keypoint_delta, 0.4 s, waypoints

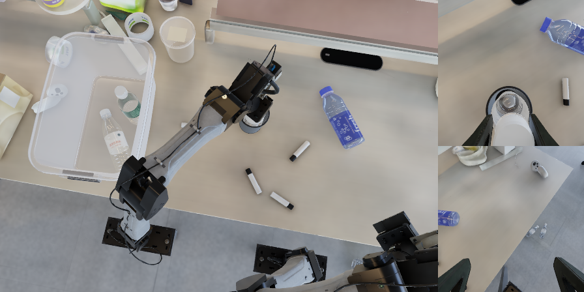R 409 737 -21, 62 72 29, 47 -5 -88, 92. L 112 875 348, 41 83 38, 74 -7 -67, 41. Camera 1064, 0 97 24, 100 0 0

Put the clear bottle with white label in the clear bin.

R500500500500500500500500500 L496456496483501519514496492
